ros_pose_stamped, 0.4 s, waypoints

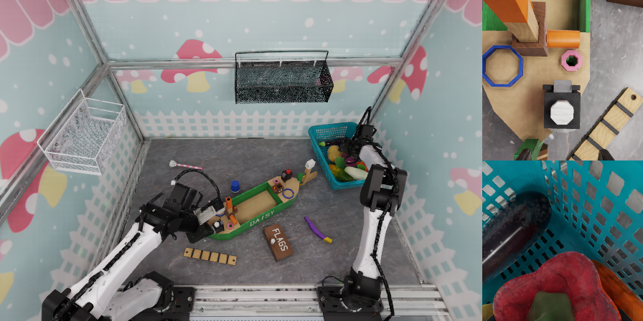R 615 -473 51, 62 -19 -76, -50 -84 -21, 65. L 194 161 145, 25 -43 -87, -87 -50 0, 42. Camera -118 47 886, 63 0 -78, 0 -100 0
right_pose: {position: {x: 0.6151, y: -0.4731, z: 0.0512}, orientation: {x: -0.894, y: 0.284, z: -0.347, w: 0.005}}
right_gripper: {position: 0.0654}
left_pose: {position: {x: 0.1939, y: 0.1615, z: 0.1450}, orientation: {x: 0.835, y: -0.485, z: 0.225, w: 0.130}}
left_gripper: {position: 0.0417}

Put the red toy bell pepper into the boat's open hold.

right_pose: {position: {x: 0.6144, y: -0.4741, z: 0.0816}, orientation: {x: -0.895, y: 0.283, z: -0.346, w: 0.002}}
right_gripper: {position: 0.0606}
left_pose: {position: {x: 0.1946, y: 0.1611, z: 0.1451}, orientation: {x: 0.835, y: -0.486, z: 0.225, w: 0.129}}
left_gripper: {position: 0.0418}
